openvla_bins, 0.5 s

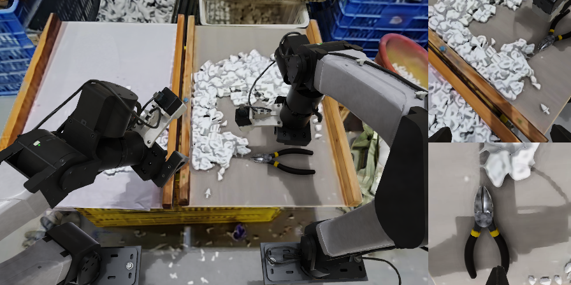R 154 -8 672, -3 46 89, 8 -88 47, 0. L -90 4 579, 48 -6 88, 69 64 -34, 90. Camera 1063, 3 -50 -87

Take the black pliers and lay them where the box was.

129 132 132 126 129 127 0 128 128 128 128 128 128 253
